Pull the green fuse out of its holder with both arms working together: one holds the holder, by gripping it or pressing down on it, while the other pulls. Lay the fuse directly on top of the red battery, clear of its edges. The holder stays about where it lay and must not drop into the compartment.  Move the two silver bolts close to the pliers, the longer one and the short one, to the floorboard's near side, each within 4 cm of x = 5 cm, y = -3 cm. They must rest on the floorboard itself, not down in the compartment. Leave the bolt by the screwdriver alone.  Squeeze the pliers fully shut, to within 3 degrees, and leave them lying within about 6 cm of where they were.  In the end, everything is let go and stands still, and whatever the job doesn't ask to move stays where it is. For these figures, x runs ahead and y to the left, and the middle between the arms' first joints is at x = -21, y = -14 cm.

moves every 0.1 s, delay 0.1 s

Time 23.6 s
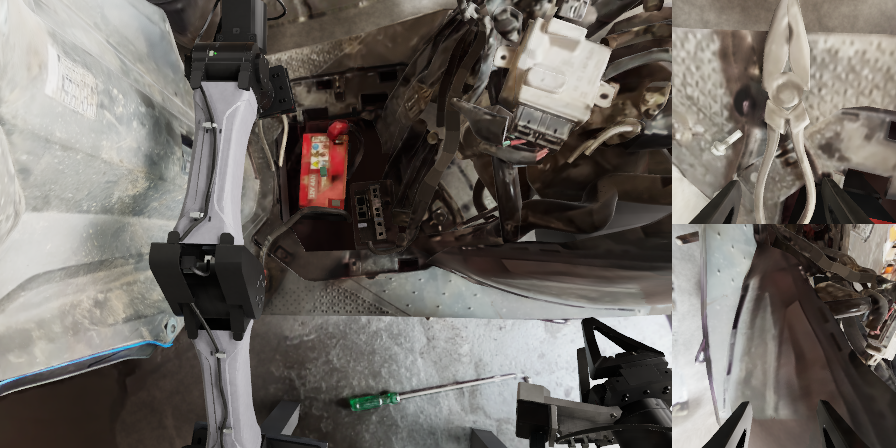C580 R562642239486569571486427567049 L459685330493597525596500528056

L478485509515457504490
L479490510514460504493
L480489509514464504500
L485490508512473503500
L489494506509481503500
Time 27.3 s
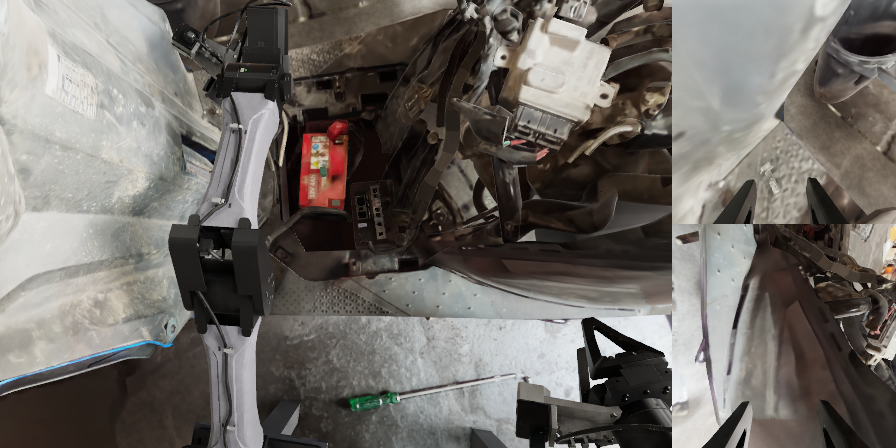C580 R562642239486569571486427567049 L437685343435564540549496587037

L494531498494500502500
L494531497494500502500
L494531497494500502500
L494528497494500502500
L495520497495500502500
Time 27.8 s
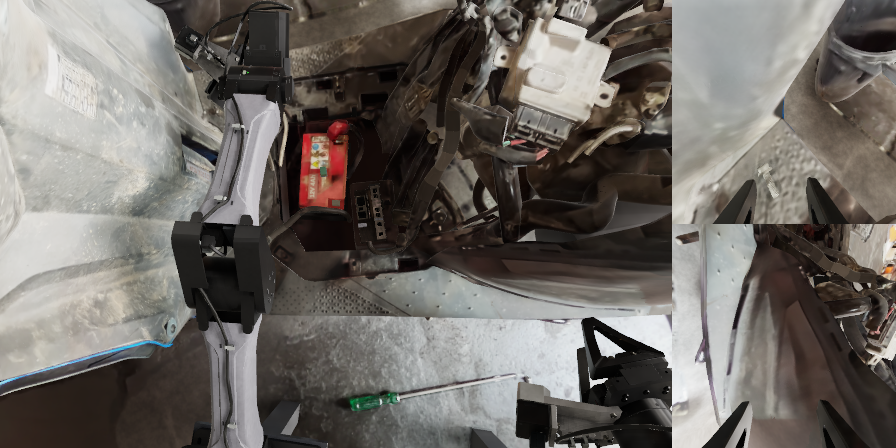C580 R562642239486569571486427567049 L437689343434564539549498587037

L497508499
hold
hold
L501502499
L501502499
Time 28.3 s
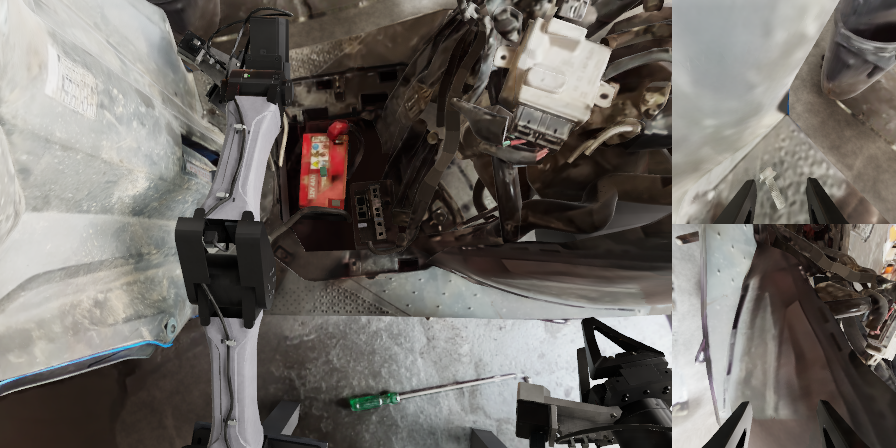C580 R562642239486569571486427567049 L436692343433564537549501587037

L501502498
L501502498
L500502498
L501502498
L501502498
L501501498
L501501498
L501501498
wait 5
L501501499500500499462
L501501499500500499462
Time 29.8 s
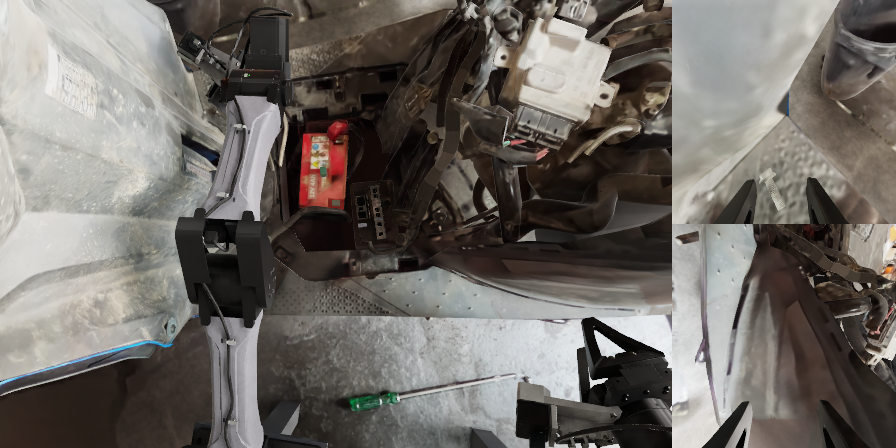C580 R562642239486569571486427567049 L435692343433564537549502587026

L502501501501501498486
L502501502501501498495
L502501502501501498495
L502501502501501498495
L502501502
L502501502
L502501502
L502501502
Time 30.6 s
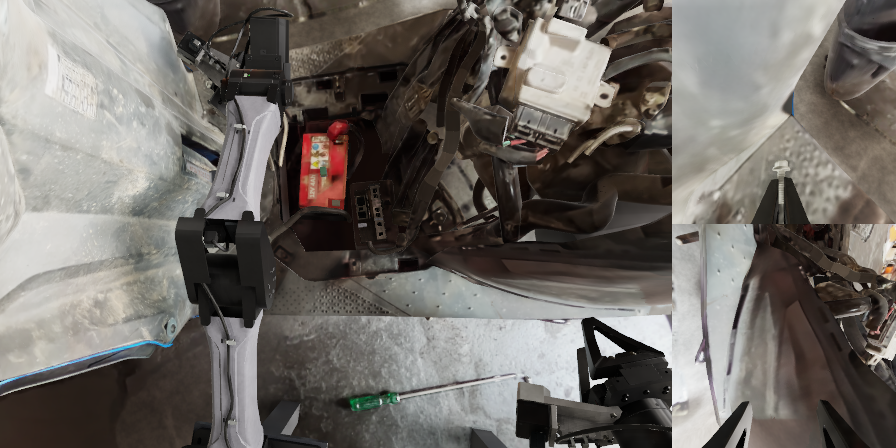C580 R562642239486569571486427567049 L435692342432564536549503587005

L502501501
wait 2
L502489499
L503476497
L507454492
L511432487
L523424470501499498495
L534421457504498498495
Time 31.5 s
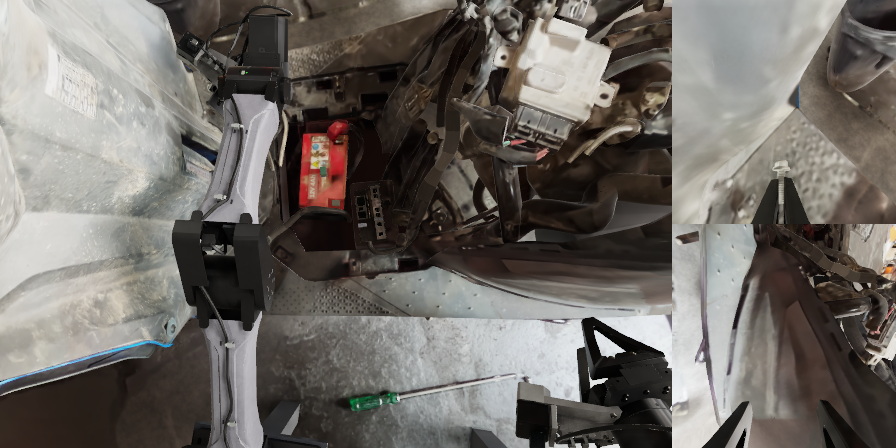C580 R562642239486569571486427567049 L436689339434568533550506587005

L548435443505498497495
L555454439505498496495
L554471437504498495495
L548480436504496495495
L543480433504495494495
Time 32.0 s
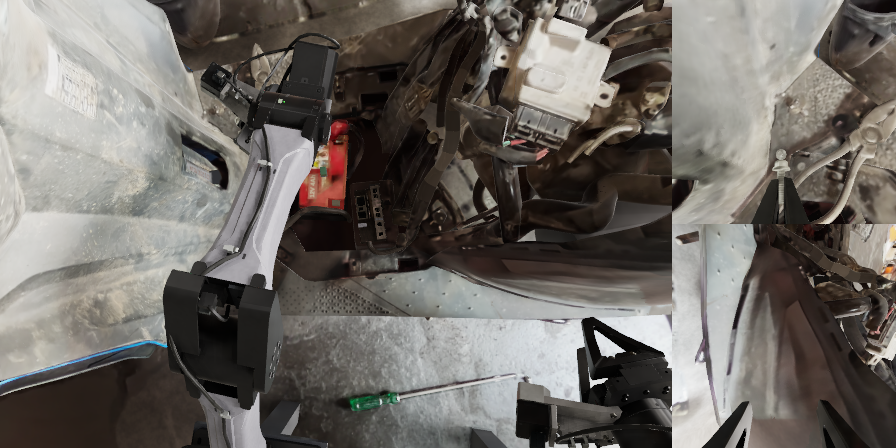C580 R562642239486569571486427567049 L453675318439572533551504586005

L541476433505495494495
L539474431505495494495
L537476429505495494495
L533480425503495495495
L530483423502494495495
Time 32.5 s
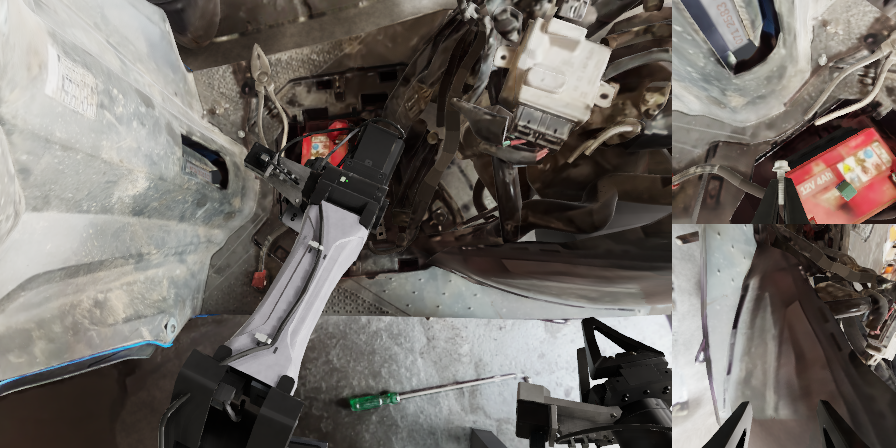C580 R562642239486569571486427567049 L473675287446578531551501586005

L527484423501494495495
L524485422501494495495
L517492432501494496495
L512500443501494497495
L503512463501494499495
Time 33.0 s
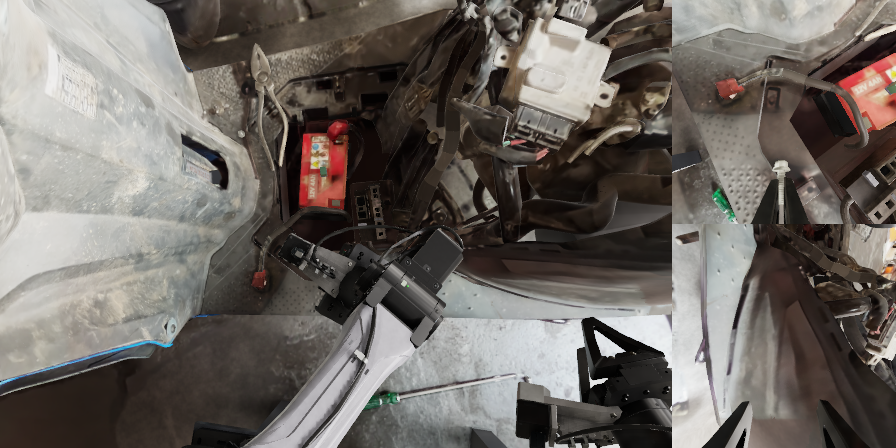C580 R562642239486569571486427567049 L486675258452583529550498587005

L499521478502495500495
L498524491503496500495
L501525500504498500495
L503521503504500501495
L503516504504500501495
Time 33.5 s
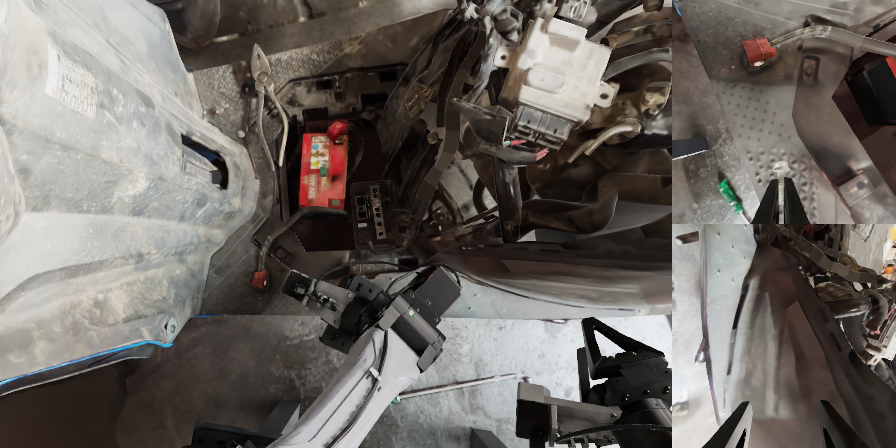C580 R562642239486569571486427567049 L486686250452584525545499589005

L503507504504501501495
L502502504503501501495
L502502503503501501495
L502502503503501501495
L502501503503501501495
L502501503503501501495
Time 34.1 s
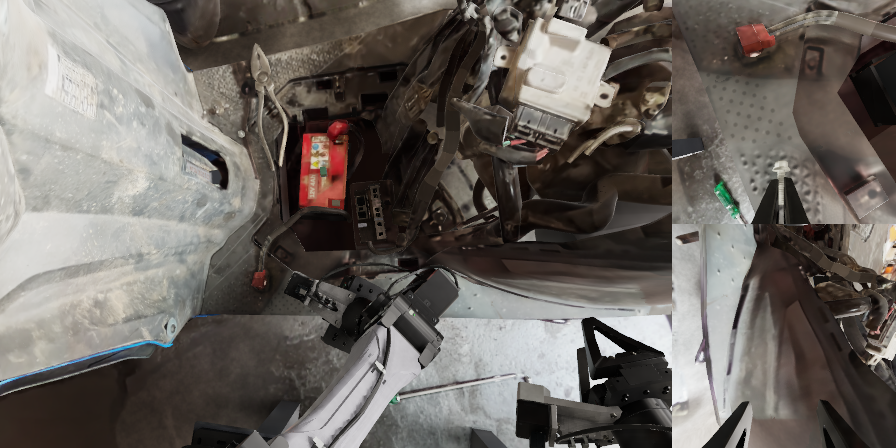C580 R562642239486569571486427567049 L486689250452584526545499589005

L502501503503501501495
L502501503503501501495
L502501503503500501495
L502501503
L502500503503500501507
L502499503
L502499503502501501515
L502499503502501501515
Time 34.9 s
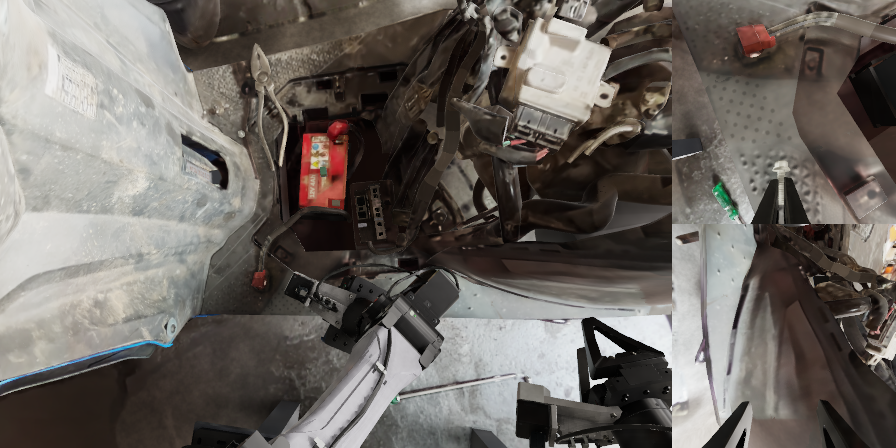C580 R562642239486569571486427567049 L486689250452583526545498589008

L501498502501501501509
L499497499
L499497499
L499497499
L498486499
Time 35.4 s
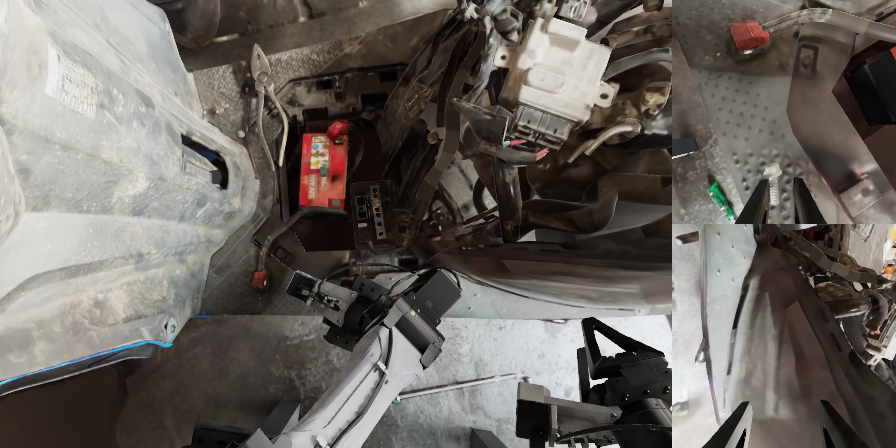C580 R562642239486569571486427567049 L487689251452583528545496589019

L498474499
L492462512499500502500
L487451527498500502500
L478455547497501502500
L467465559495501504500
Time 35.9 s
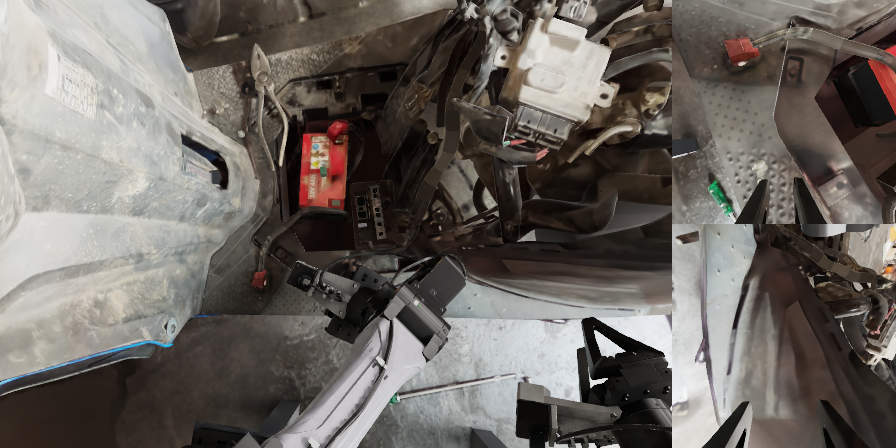C580 R562642239486569571486428567049 L487683256452584527544496590019

L461478564492503507505
L460488565490506509505
L458491564490507509505
L456488563491507508500
L453486563491506507500
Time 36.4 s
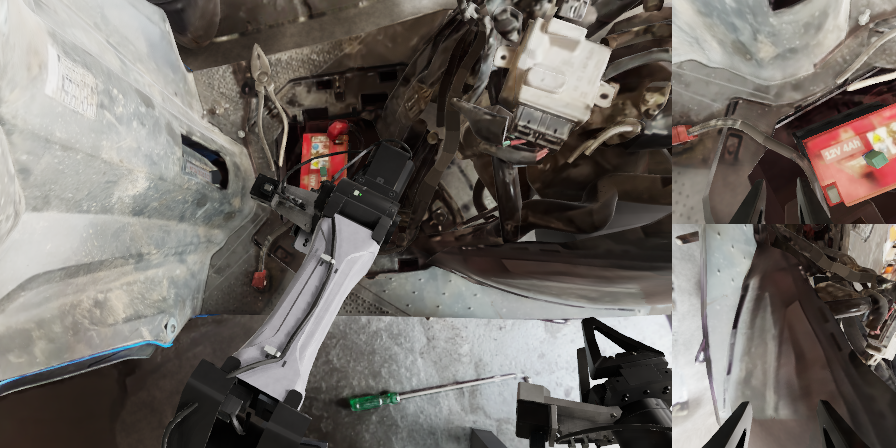C580 R562642239486569571486427567049 L475678283451584521541502591025

L452487562491506507500
L454493555491506507500
L457498547491505507500
L463503538491505507500
L467506534491504507500
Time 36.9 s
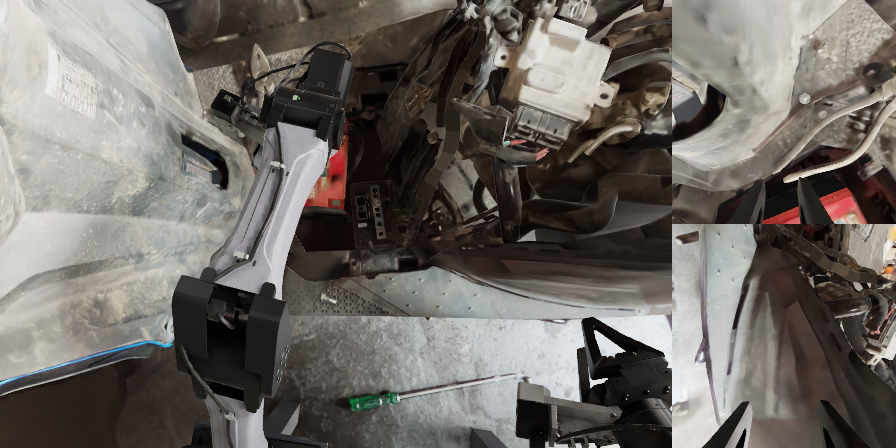C580 R562642239486569571486427567049 L461678309449584518543507590025

L473505523492503506500
L476502515494503505500
L479499507494502505500
L481496507496501504500
L483495506498501504500
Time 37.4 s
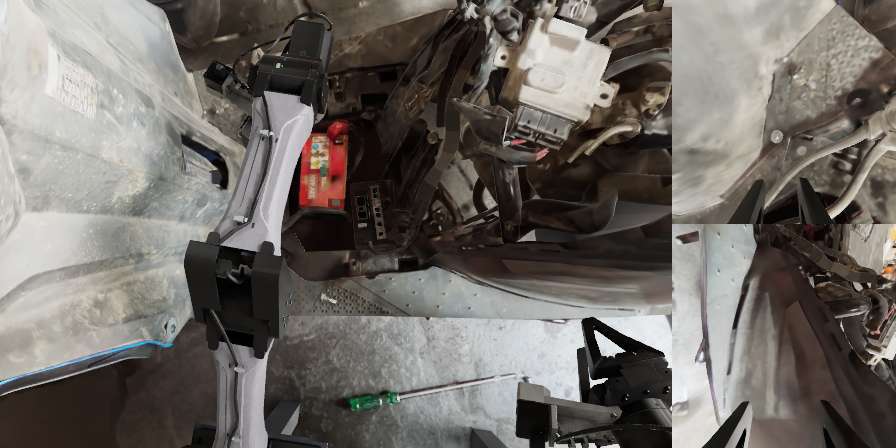C580 R562642239486569571486428567049 L456683319448584515546513588025

L484495500497501504500
L485494497497500504500
L485494498497500504500
L486494498498500504500
L486494500499500504500
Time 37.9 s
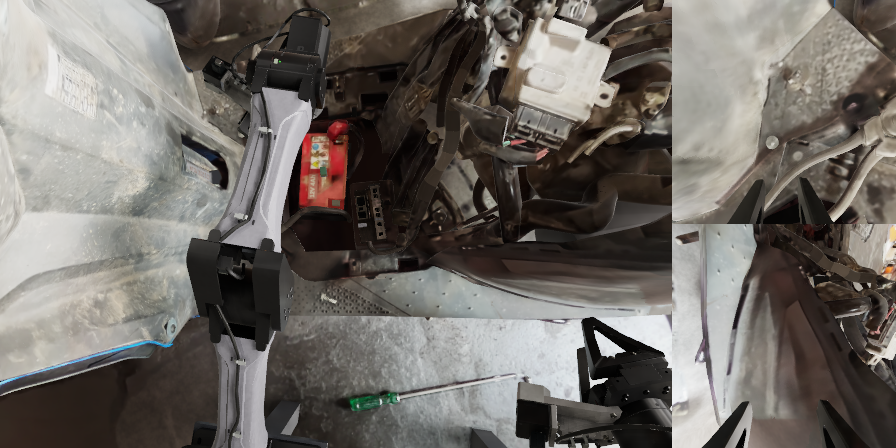C580 R562642239486569571486428567049 L455683320447584515546514588025

L487494500499500503500
L492495500
L497496500
hold
L502501500
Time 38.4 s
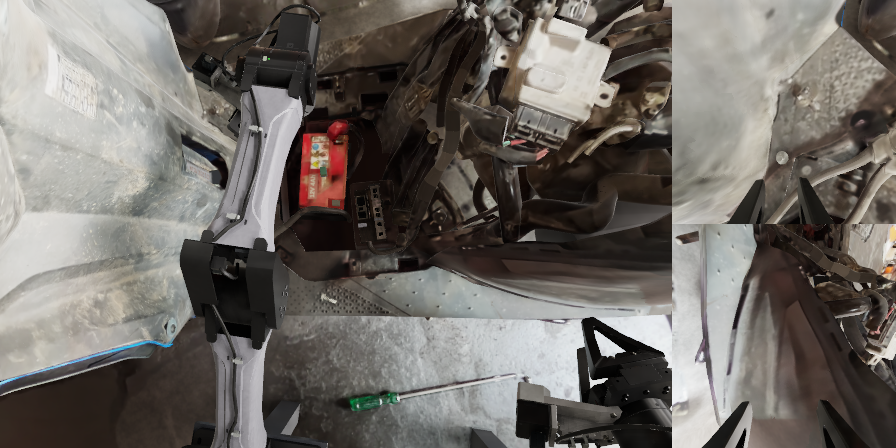C580 R562642239486569571486428567049 L451682320445582514545516588025

L502501500
L502501500
L502501500
L502501500
hold
L497507501
L492512502
L491518502500500500493
L489521503501500500493
L491518504
L493512506504499499500
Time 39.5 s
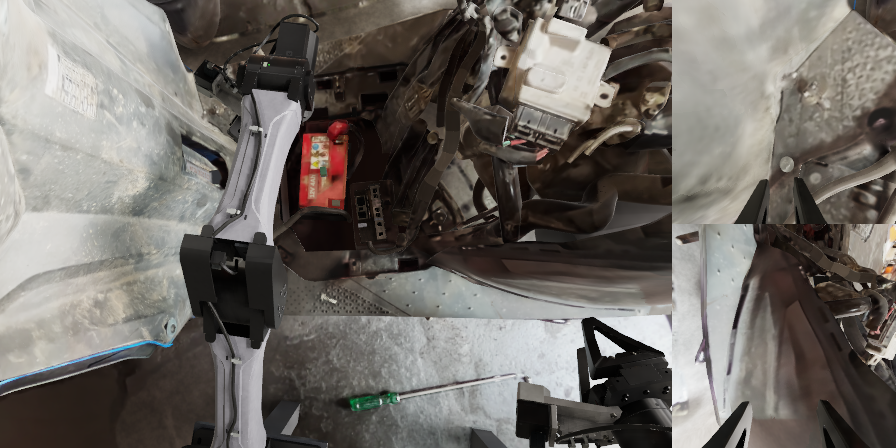C580 R562642239486569571486428567049 L450686319444582511546519587019

L496505507505499499500
L497502507505499499500
L497503505504499499500
L497503504504499499500
L497501504503499499500
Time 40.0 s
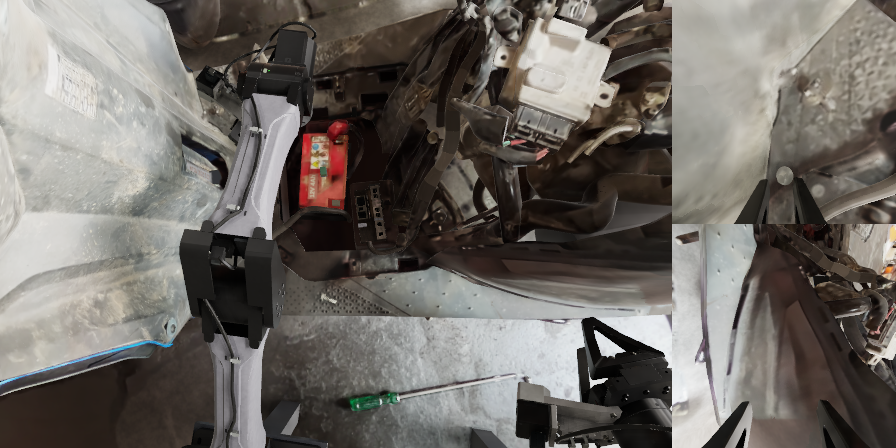C580 R562642239486569571486428567049 L449691319444582511546519587019

L497499504503499499500
L497497505504499499500
L497497505504499499500
L497497505504499499500
L497497504503500499500
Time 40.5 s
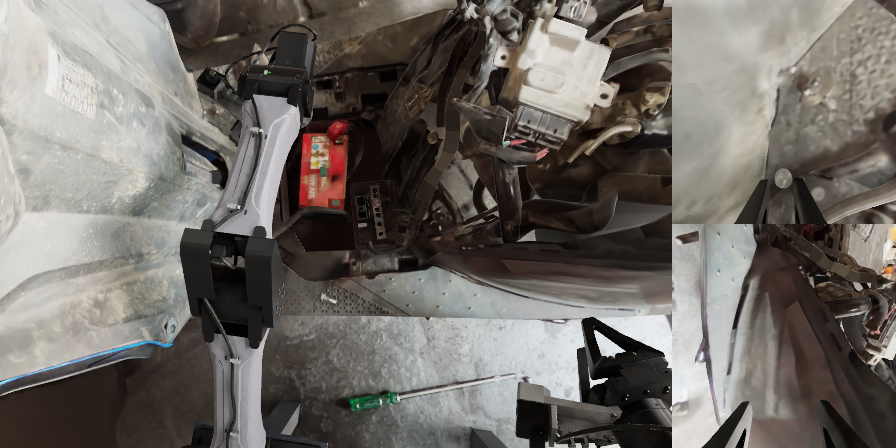C580 R562642239486569571486428567049 L449691319444582512546519587019

L498497502
L498497500
L498497499
L499497499
L499497499
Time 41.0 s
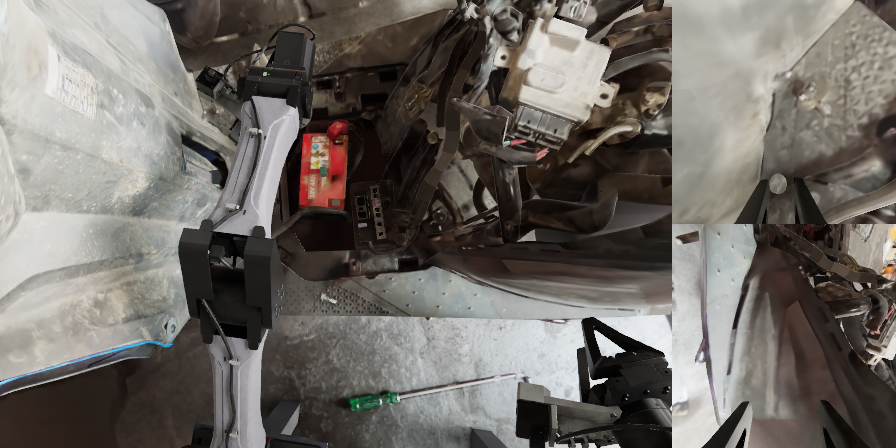C580 R562642239486569571486428567049 L448692320444582514546517587019

L500497499
L501497499
L502497499
L502497499
L502497499
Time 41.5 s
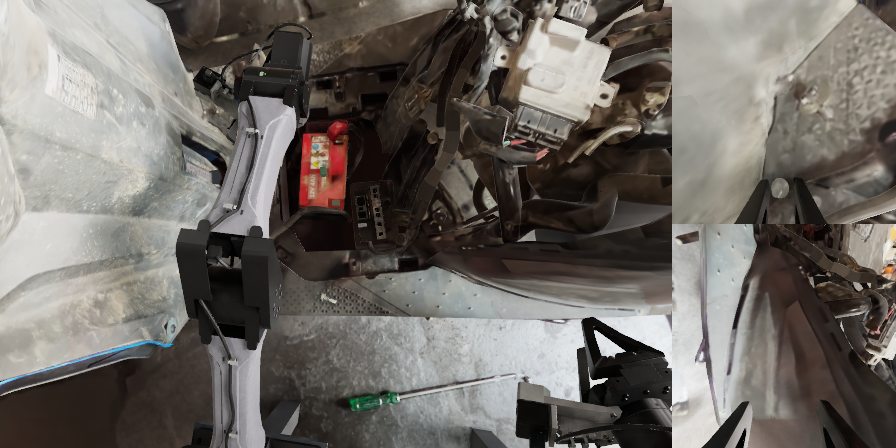C580 R562642239486569571486428567049 L448692320444582514546516587019

L502497499
L502496499
L501496499
L501496499
L501496499
L501496500501500501480
L501496501501500501480
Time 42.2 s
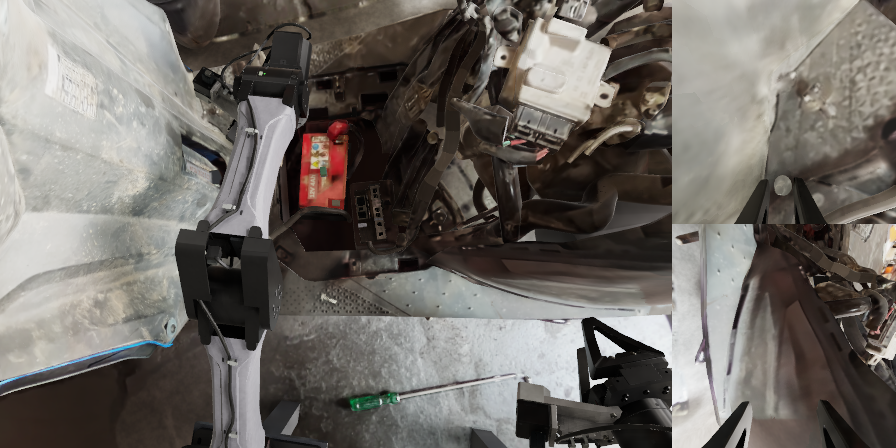C580 R562642239486569571486428567049 L448691320445583513546517587015

L500498501501500501489
L500499501501500501489
L501499501501500501489
hold
L500499502
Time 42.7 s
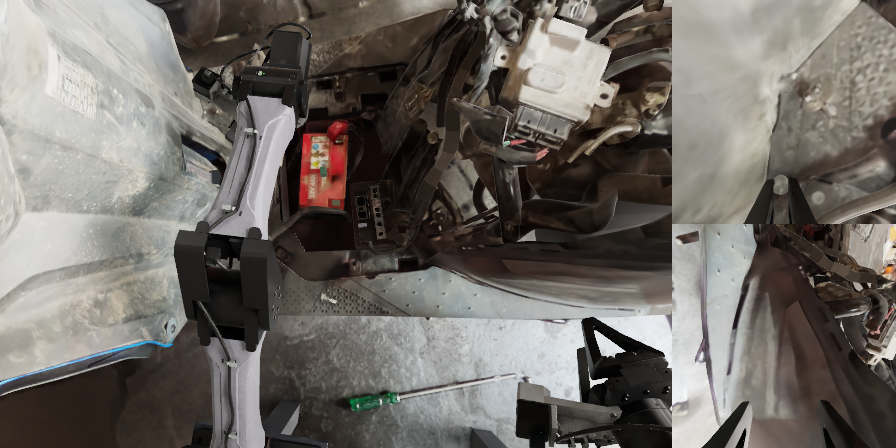C580 R562642239486569571486428567049 L448691320445582513546517587011

L499499502
L499499502
L500499502
L499499502
L499499502
L499499502
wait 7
L500500501500500499514
L500500501500500499507
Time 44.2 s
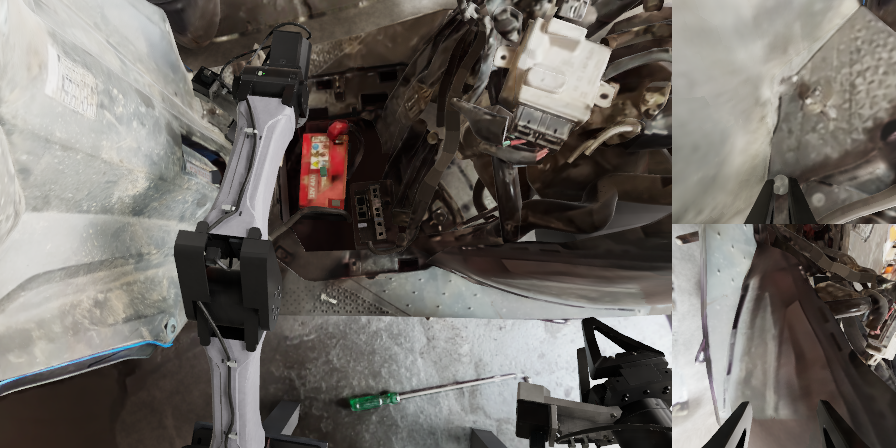C580 R562642239486569571486428567049 L447691320444582513546517587011

L501500501500500499505
hold
hold
hold
L501502499
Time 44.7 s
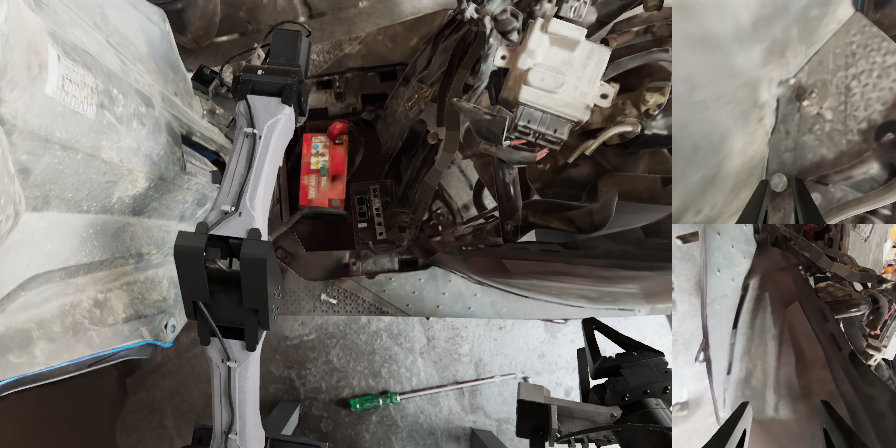C580 R562642239486569571486428567049 L448690320444582514546516587018

L501503499
L501503498
L501504497498500500481
L500505497498500500481
L500505497498500500495
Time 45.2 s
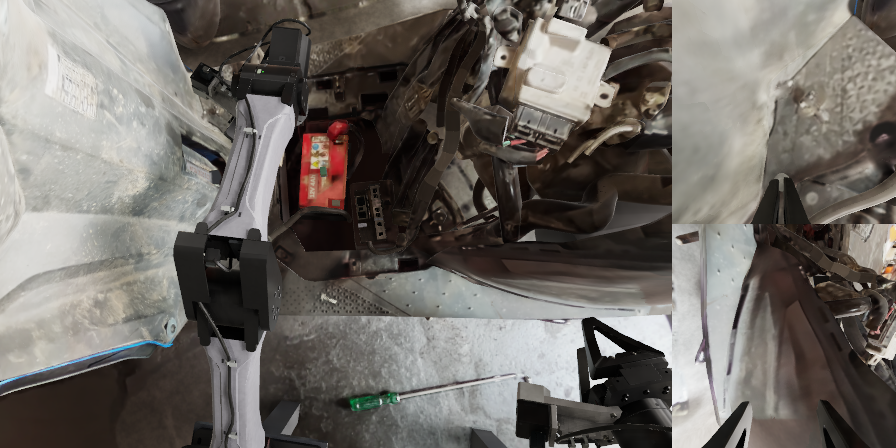C580 R562642239486569571486428567049 L448689321444582515546515588005

L500504497498500500495
L500504497498500500495
L500504497
L500504498
L500504498
L500504498
L500504499
L501504499
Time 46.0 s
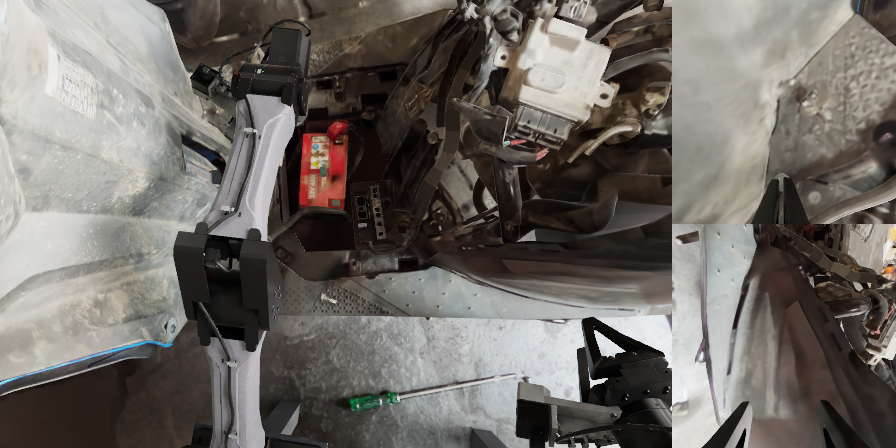C580 R562642239486569571486428567049 L448689320444582514546516587005

L500504499
L500504499
L500504499
L500504499
L500503499
L500503499
L500503499
L500503499
L500503499
L500503499
L500503499
L500503499
L501503499
L500503499
L500503499
L500503499
L500503499
L500503499
L500503499
L502490499
L504478498
L510457492
L516437488
L532435472504503498495
L546441456507507495495
L554451442509509493495
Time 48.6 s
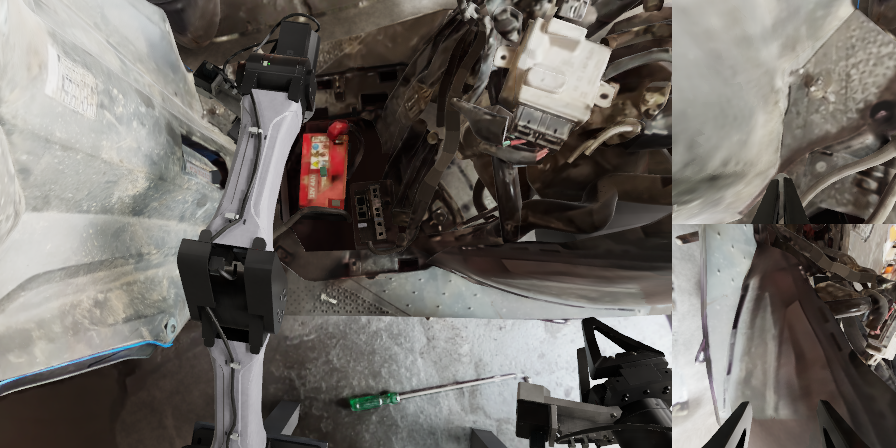C580 R562642239486569571486428567049 L452683313445583508547523585005

L559451453518509490495
L558457461522508488495
L555466459521507487495
L552472455519507487495
L551473452518507487495
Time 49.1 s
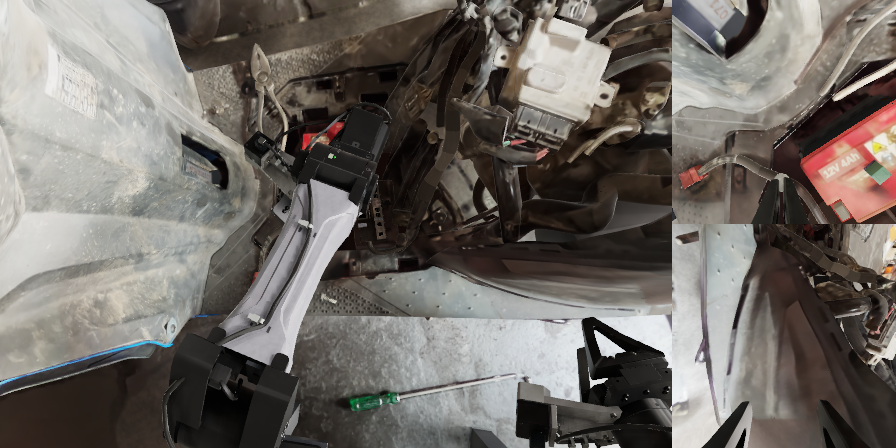C580 R562642239486569571486428567049 L473677284453587516561519577005

L550473451518507486495
L548473449518506485495
L542479452517505485495
L538484456515505485495
L528497472513502487495
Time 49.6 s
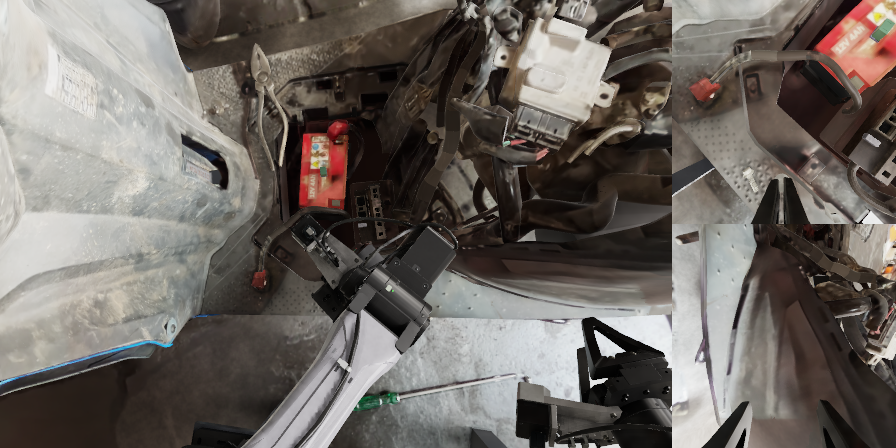C580 R562642239486569571486428567049 L490676258465589530573506568005

L521507485511499489495
L514513499510497490495
L512515506510497491495
L513510509509498492495
L513507510508499493495
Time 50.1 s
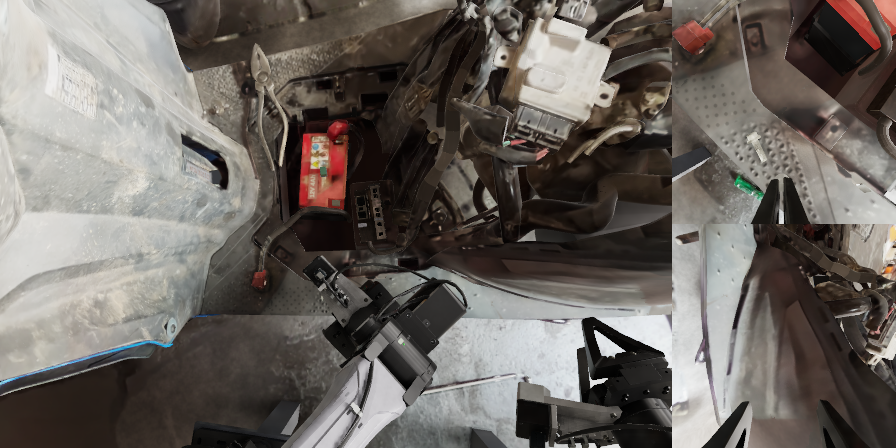C580 R562642239486569571486428567049 L493683249469589533574500568005

L513500511508499493495
L512499509507500493495
L511499508506500493495
L511499507505500494495
L511499506504500494495
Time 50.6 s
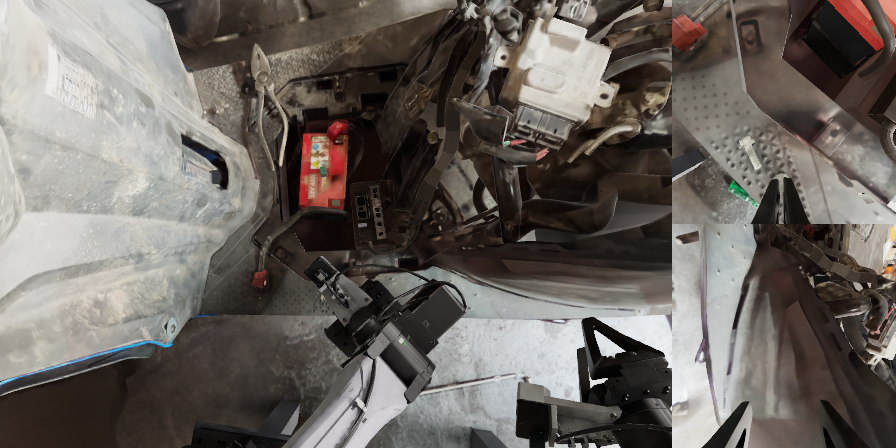C580 R562642239486569571486428567049 L493686250469588535573498568005

L511499505504500493495
L511499505504500493495
L511499505504500493495
L511499505504500493495
L511499506504500493495
L506499503502500497495
L500499500500500500495
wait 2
L502499500500500499525
L502499500500500499525
L503498500500500498518
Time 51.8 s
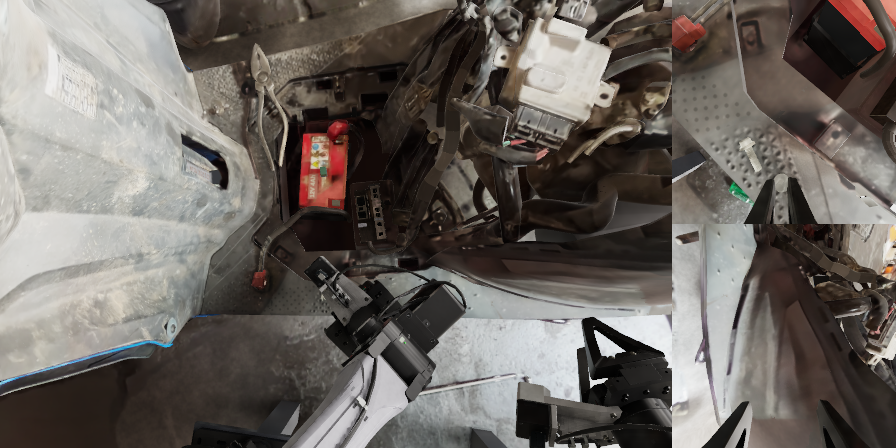C580 R562642239486569571486428567049 L493687250468588534573500568019

L503492503503500497500
L503491503503500497500
L503491504503500497500
L503480504503500498500
L502471503503500498500
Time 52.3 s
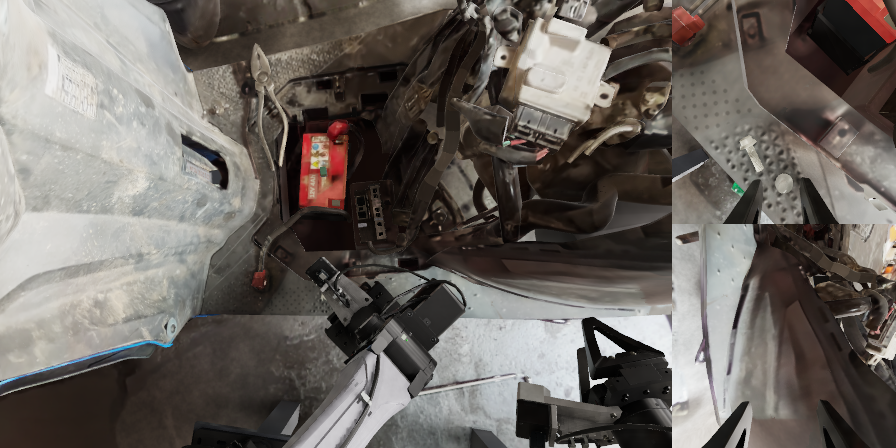C580 R562642239486569571486428567049 L493688250468589534573500568028

L497457502502502499500
L492447501501504500500
L483451500500514501509
L475459498499525504509
L467469496497533506512
